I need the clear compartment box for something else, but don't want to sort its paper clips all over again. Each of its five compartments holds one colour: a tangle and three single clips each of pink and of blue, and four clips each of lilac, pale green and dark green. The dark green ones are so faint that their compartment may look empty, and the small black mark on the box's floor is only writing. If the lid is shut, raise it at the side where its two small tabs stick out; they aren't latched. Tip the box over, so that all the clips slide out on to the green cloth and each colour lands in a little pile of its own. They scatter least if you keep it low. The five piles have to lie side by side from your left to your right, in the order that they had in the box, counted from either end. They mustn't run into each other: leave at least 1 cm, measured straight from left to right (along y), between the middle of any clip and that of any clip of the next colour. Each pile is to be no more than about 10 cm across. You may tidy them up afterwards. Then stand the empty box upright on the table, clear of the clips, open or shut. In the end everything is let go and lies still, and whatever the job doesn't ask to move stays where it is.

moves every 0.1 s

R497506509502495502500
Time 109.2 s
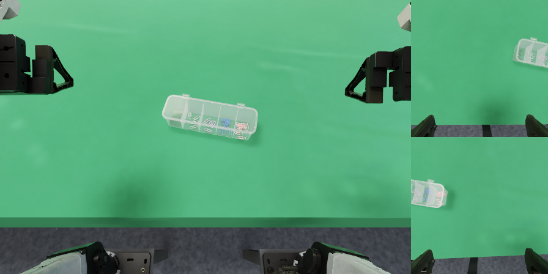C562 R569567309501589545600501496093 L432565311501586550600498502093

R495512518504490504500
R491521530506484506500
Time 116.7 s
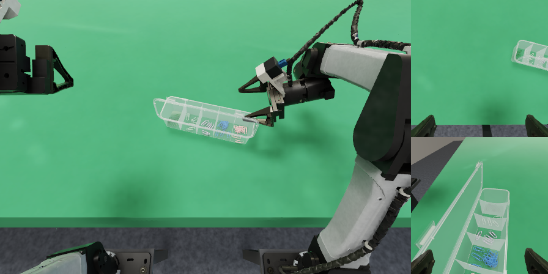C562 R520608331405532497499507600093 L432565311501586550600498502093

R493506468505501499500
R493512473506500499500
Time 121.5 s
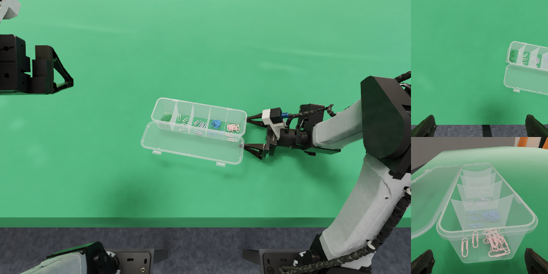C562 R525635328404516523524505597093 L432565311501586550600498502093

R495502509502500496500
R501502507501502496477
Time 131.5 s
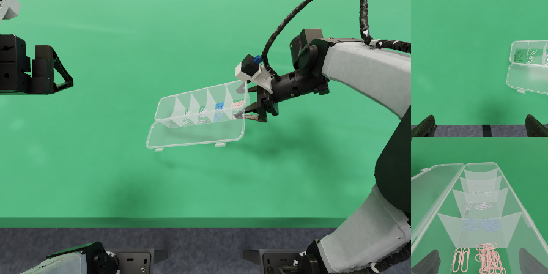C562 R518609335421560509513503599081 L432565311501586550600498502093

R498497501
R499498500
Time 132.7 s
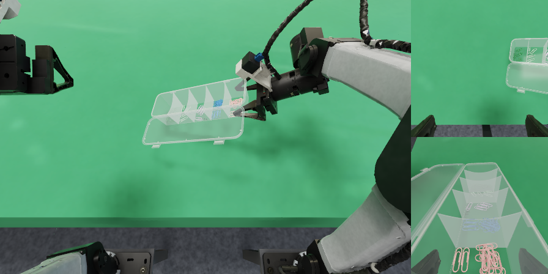C562 R516607335418556509514504599081 L432565311501586550600498502093

R494513492480508512490
R492516491476509513490
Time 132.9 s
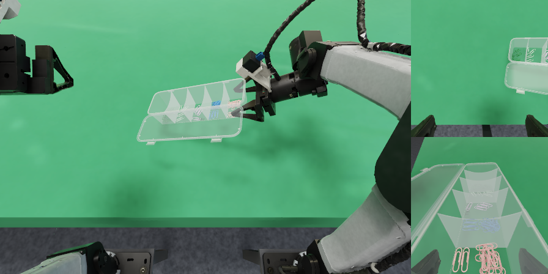C562 R515607334415552508516511598081 L432565311501586550600498502093

R489518492473510514490
R486523493471510514490
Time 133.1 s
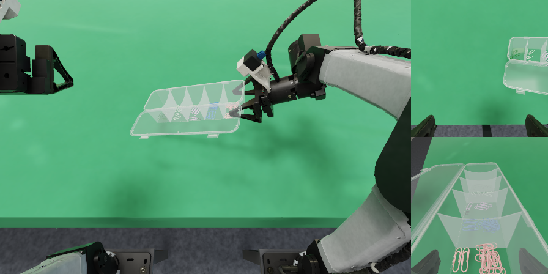C562 R514607334412548507520522596081 L432565311501586550600498502093

R483527493469509514490
R480528494468508513490
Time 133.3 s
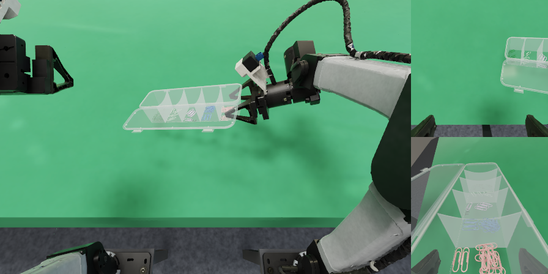C562 R511609333410543505522535591081 L432565311501586550600498502093

R480527495468507512490
R479525497469507512490
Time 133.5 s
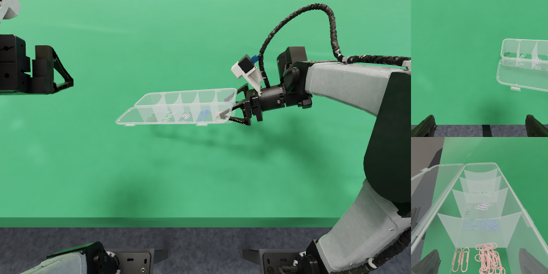C562 R508612333408538503522548585081 L432565311501586550600498502093

R479524498469506512490
R479524498468506511490
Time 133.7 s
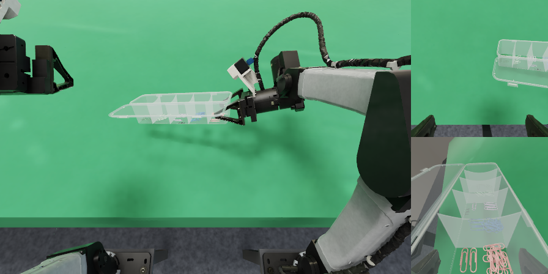C562 R505613332406533501522559577081 L432565311501586550600498502093

R479524499468506510490
R480524500468505509490
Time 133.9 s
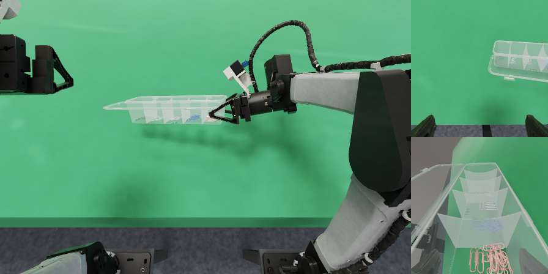C562 R501615332404529499520571568081 L432565311501586550600498502093

R480524501469505509490
R481524504469505508490
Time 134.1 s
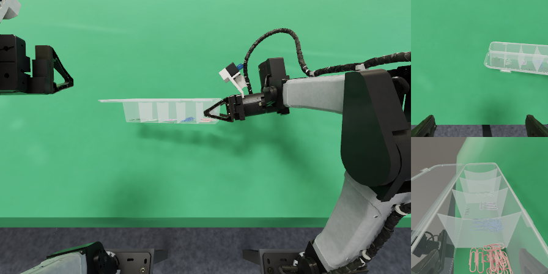C562 R498617333403525497519580557081 L432565311501586550600498502093

R482524504469505507490
R484523506469504506490
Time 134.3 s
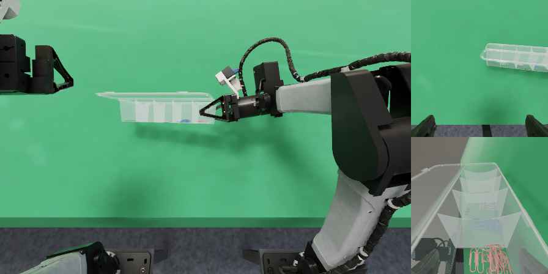C562 R495619333402521495517588544081 L432565311501586550600498502093

R486522507470504506490
R489520507471504505490
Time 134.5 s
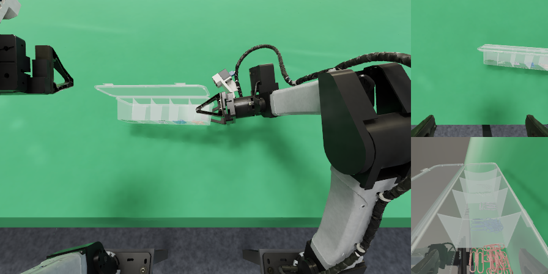C562 R493620334402517494514594531081 L432565311501586550600498502093

R491519506473504504490
R493515506476504503490
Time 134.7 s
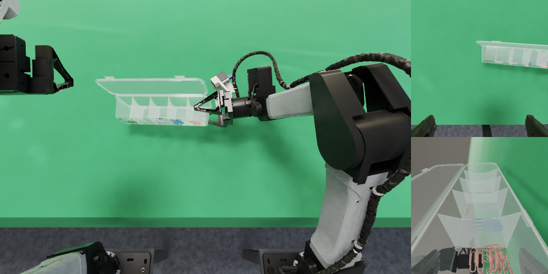C562 R491621335401514493512598518081 L432565311501586550600498502093

R495513506478503502490
R497512506481503502490
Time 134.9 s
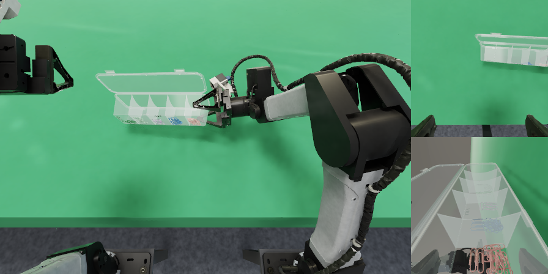C562 R490621336401511493511599507081 L432565311501586550600498502093

R499512505483503501490
R500512506486503500490
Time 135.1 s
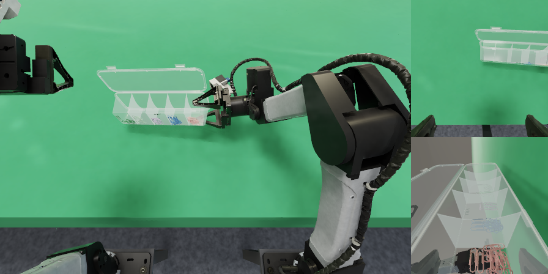C562 R490620337401510492510600499081 L432565311501586550600498502093

R500512506487503500490
R500513507488504500490
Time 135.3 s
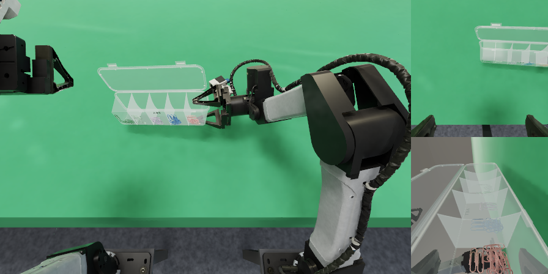C562 R490620337401508492509599492081 L432565311501586550600498502093

R501514508488504500490
R501513509489504500490
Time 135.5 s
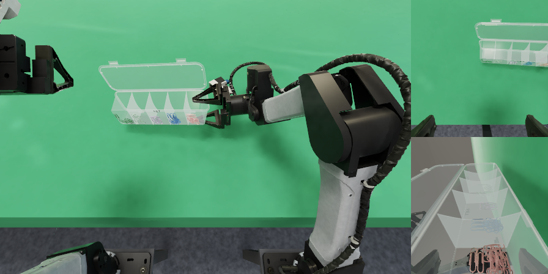C562 R490620337401507491508599486081 L432565311501586550600498502093

R501513509489504499490
R502513510489505499490
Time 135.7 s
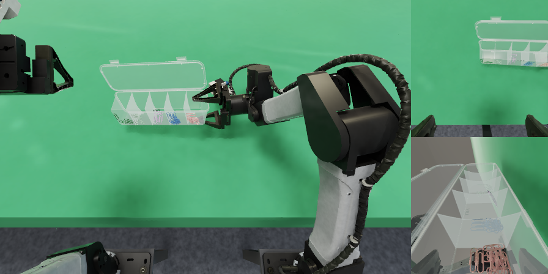C562 R490620337401506491508598480081 L432565311501586550600498502093

R502512511490505499490
R502512512490506500490
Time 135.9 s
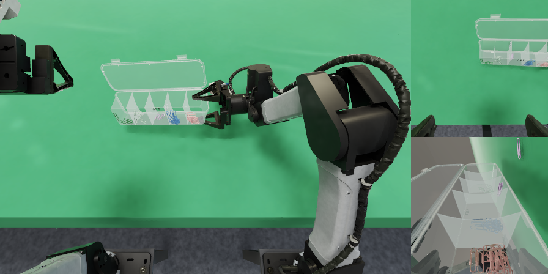C562 R490619338401505491508596474081 L432565311501586550600498502093

R502512513490506500490
R503512513490506500490
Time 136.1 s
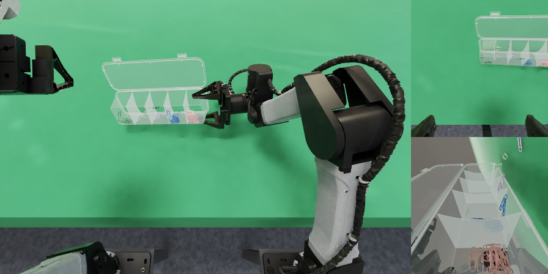C562 R489619338401504490507595468081 L432565311501586550600498502093

R503511512491506499490
R503511512491506500490
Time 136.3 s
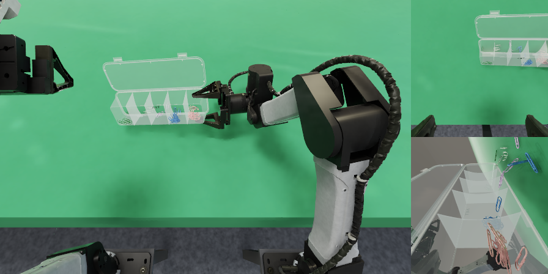C562 R489619338401503490507593463081 L432565311501586550600498502093

R503511513491507500490
R503512514491507500490
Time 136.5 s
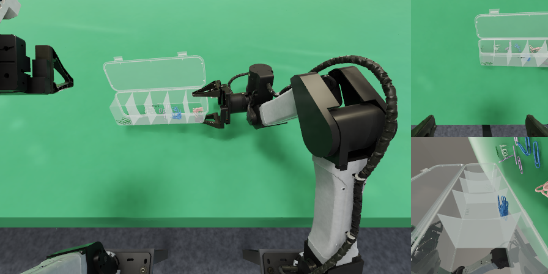C562 R489619338401502489507590458081 L432565311501586550600498502093

R503512514490508499490
R503509511494508499490
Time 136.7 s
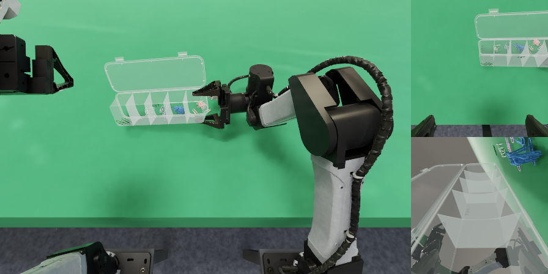C562 R489619339401502489507588453081 L432565311501586550600498502093

R503508508497508499490
R503509506499508499490
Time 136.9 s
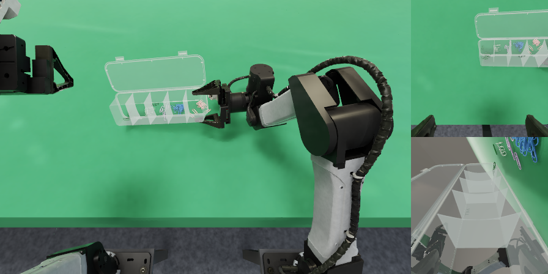C562 R489619339401502489507587451081 L432565311501586550600498502093

R503509503500508499490
R504508501501508499490
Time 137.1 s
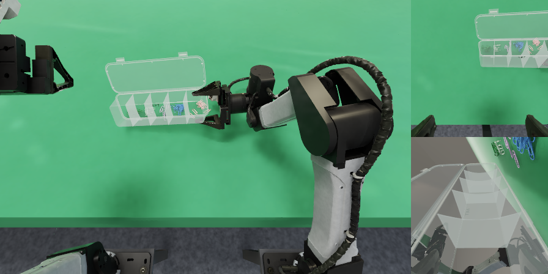C562 R489619338401502489507586449081 L432565311501586550600498502093

R504505501502508499490
R503502504503508499490
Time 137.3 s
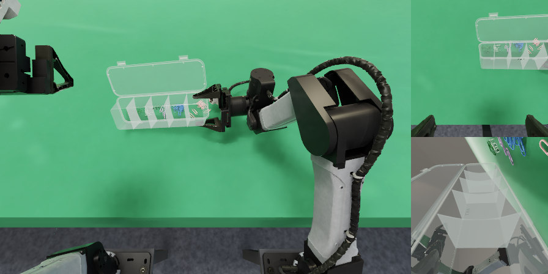C562 R490620336401502489507585448081 L432565311501586550600498502093

R503500507504508499490
R502499508505508500490
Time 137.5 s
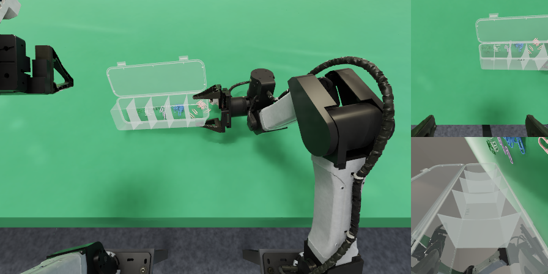C562 R490620336401502489507585448081 L432565311501586550600498502093

R502500509504508499490
R502501508504508499490
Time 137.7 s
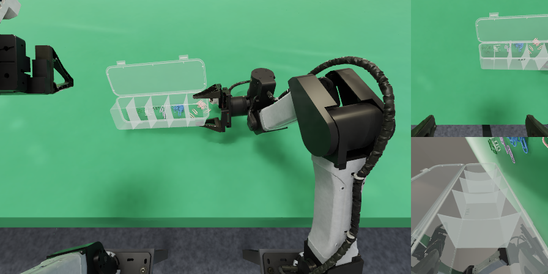C562 R490620336401502489507585448081 L432565311501586550600498502093

R502502509504508499490
R502502509504508499490
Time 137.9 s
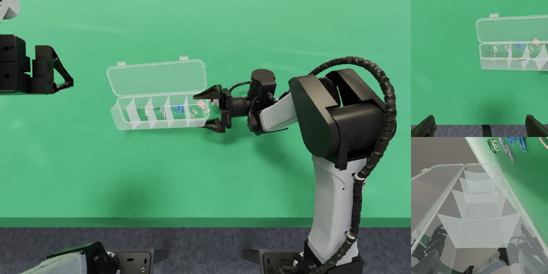C562 R490620336400502490507585448081 L432565311501586550600498502093

R502502510504507499490
R501501508504506500490
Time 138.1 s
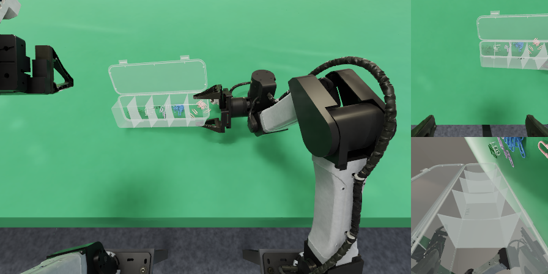C562 R490620337400502493506586449081 L432565311501586550600498502093

R500500506503504500490
R500500503
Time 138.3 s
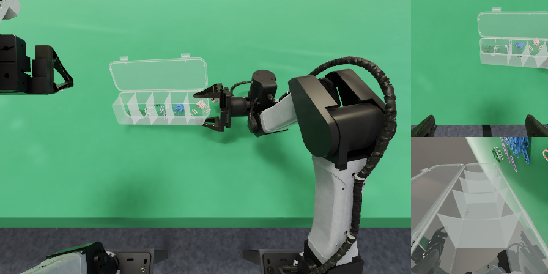C562 R490620338400503495504588452081 L432565311501586550600498502093

hold
hold
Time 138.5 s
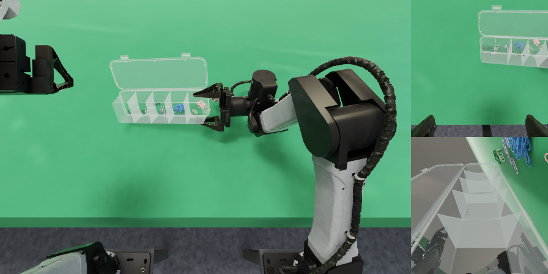C562 R490620338400503496504588452081 L432565311501586550600498502093

hold
hold
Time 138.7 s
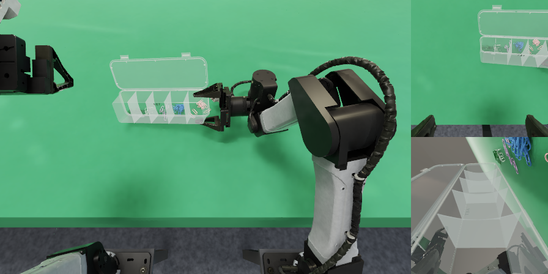C562 R490620338400503496504588452081 L432565311501586550600498502093

hold
hold
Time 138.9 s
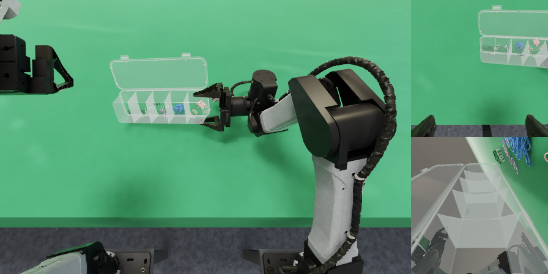C562 R490620338400503496504587452081 L432565311501586550600498502093

hold
hold
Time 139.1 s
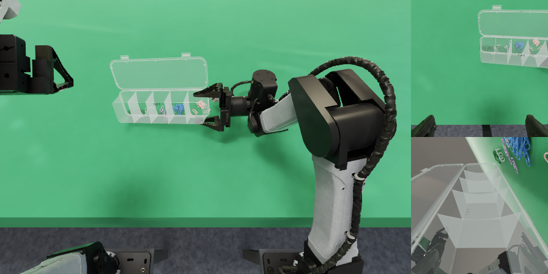C562 R490620338400503496504587451081 L432565311501586550600498502093

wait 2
R500501495504499499490
R499501491510498499490
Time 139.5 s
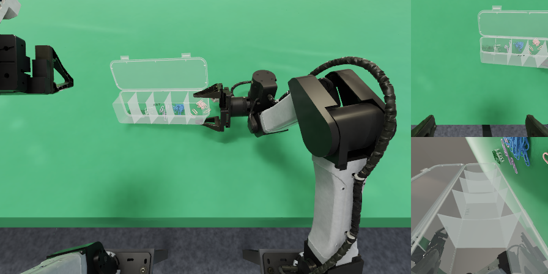C562 R490620338400503496504588453081 L432565311501587550600498502093

R499501485517498498490
R498497483523497497490
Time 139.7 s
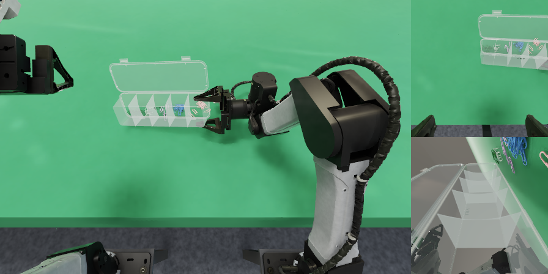C562 R490621335400504496505591459081 L432565311501587550600498502093

R498499481527497497490
R497500482530497498490
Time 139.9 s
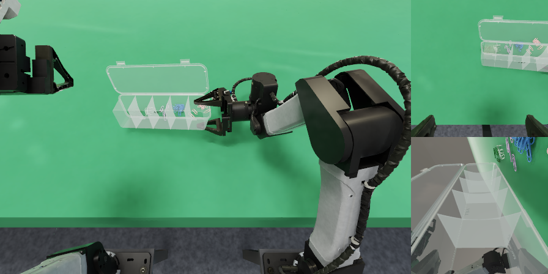C562 R491620333400506495507595471081 L432565311501587550600498502093

R496506480531497498490
R496510480530496498490
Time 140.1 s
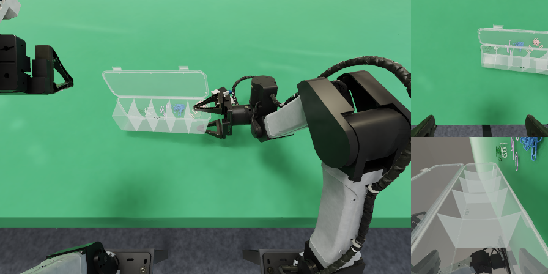C562 R490622330400507495508598484081 L432565311501587550600498502093

R496508482531496498490
R496504484532496498490
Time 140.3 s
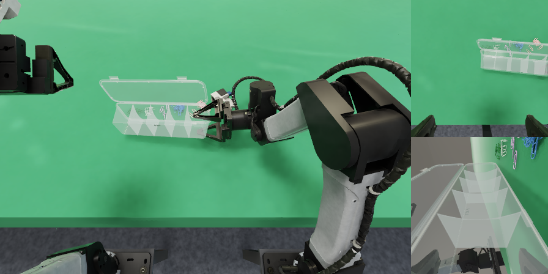C562 R490624327401509495509600497081 L432565311501587550600498502093

R496499485533497498490
R496496485533496498490
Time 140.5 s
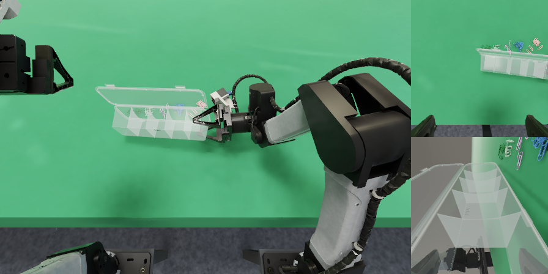C562 R490624325401511495510599512081 L432565311501587550600498502093

R496495486532496498490
R497496487532496498490
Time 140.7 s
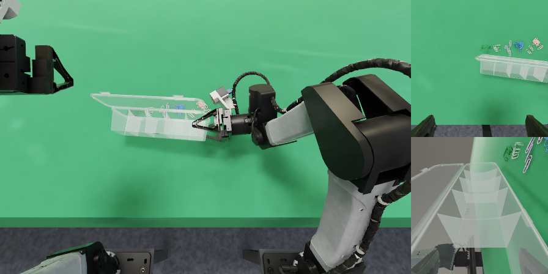C562 R490623324401512496511596527081 L432565311501587550600498502093

R497499488531497498490
R497500488531497498490
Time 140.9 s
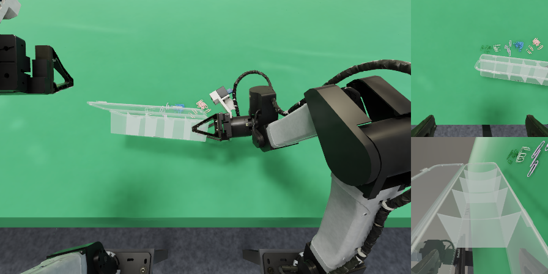C562 R490624322401514497512591540081 L432565311501587550600498502093

R497501490531496498490
R497499492532496499490
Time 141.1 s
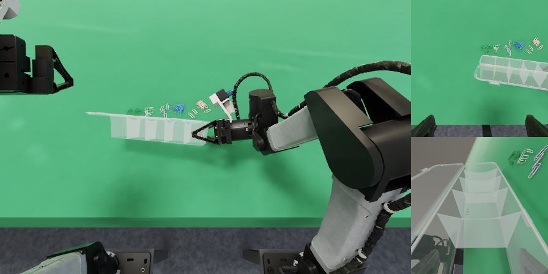C562 R490625320401516498513585552081 L432565311501587550600498502093

R497499494533496499490
R497501494532497499490
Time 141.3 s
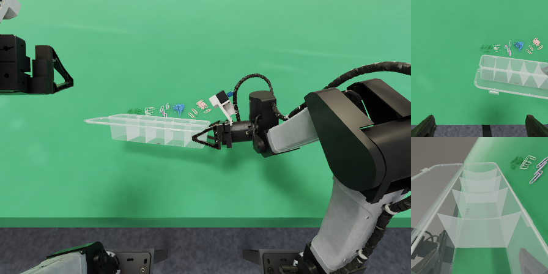C562 R490625319401517499513576563081 L432565311501587550600498502093

R497502496533497499490
R497502497533497499490
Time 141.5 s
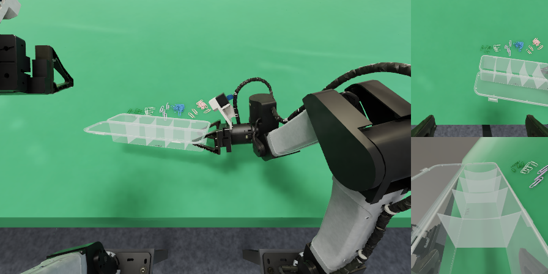C562 R490626319402518501513567574081 L432565311501587550600498502093

R497504499533497499490
R497506500533497498490
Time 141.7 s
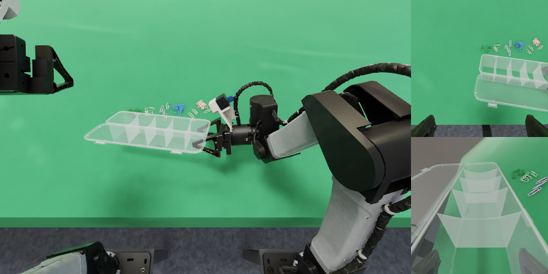C562 R490626319402518503513554583081 L432565311501587550600498502093

R497510501532497498490
R497514501531497498490
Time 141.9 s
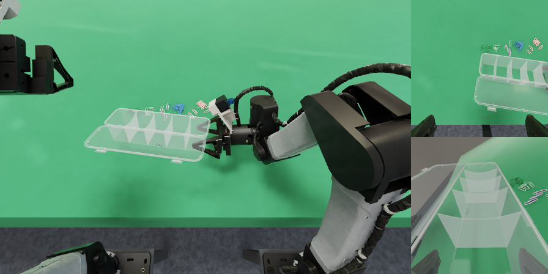C562 R490626319402518505512539591081 L432565311501587550600498502093

R497518502529498498490
R497519502529498498490
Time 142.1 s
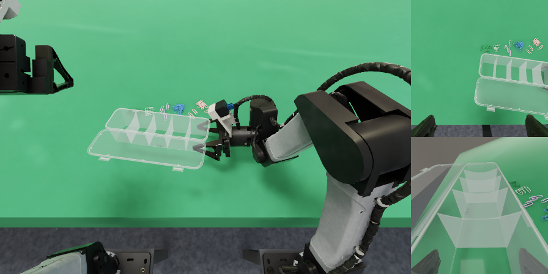C562 R490629320402518507512526596081 L432565311501587550600498502093

R497517502525498498490
R497514502521498498490
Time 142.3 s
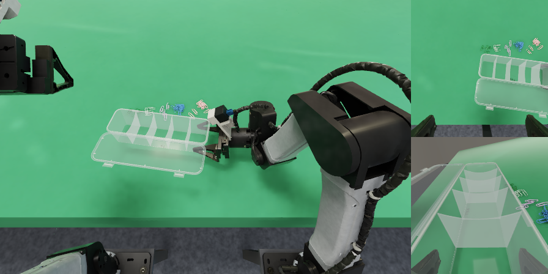C562 R490631321402518509512514598081 L432565311501587550600498502093

R497512501516499499490
R497513500510499499490
